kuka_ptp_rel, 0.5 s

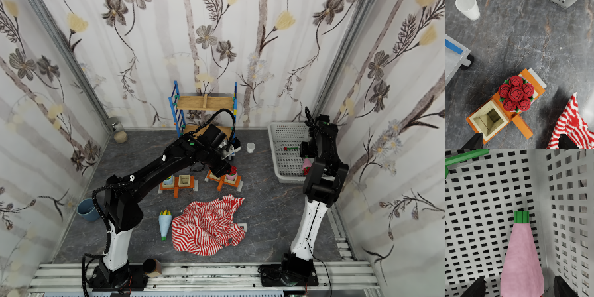R joints -20 133 122 -66 4 -10, 475 -485 91, 19 -14 -97, -19 -98 10, 52. L joints -44 120 117 -56 8 13, 360 -76 190, 28 -45 -85, -87 -50 -2, 62. Camera -123 -67 891, 63 0 -77, -1 -100 0

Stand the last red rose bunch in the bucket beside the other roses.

R: PTP_REL {A1 -0.66, A2 4.54, A3 -3.42, A4 8.33, A5 -0.31, A6 -1.24}
R: GRIP(52.7)
L: PTP_REL {A1 0.03, A2 -0.14, A3 -0.09, A4 0.17, A5 0.07, A6 0.08}
L: GRIP(62.6)
